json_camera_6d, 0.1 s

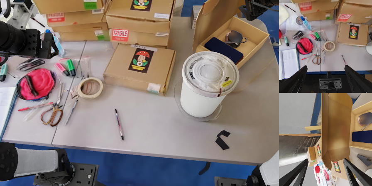R 307 -305 599, -24 -44 87, 44 75 50, 88. L -282 -119 553, 11 4 99, 99 7 -11, 94. Camera 718, -6 -51 -86
{"right": {"position": [0.307, -0.305, 0.599], "rotation": [0.867, -0.498, -0.013, 0.437, 0.748, 0.500], "gripper": 0.088}, "left": {"position": [-0.282, -0.119, 0.553], "rotation": [0.074, -0.997, 0.030, 0.991, 0.070, -0.113], "gripper": 0.094}}

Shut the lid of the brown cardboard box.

{"right": {"position": [0.305, -0.311, 0.638], "rotation": [0.881, -0.472, -0.038, 0.432, 0.769, 0.472], "gripper": 0.089}, "left": {"position": [-0.282, -0.119, 0.553], "rotation": [0.075, -0.997, 0.029, 0.991, 0.071, -0.113], "gripper": 0.095}}
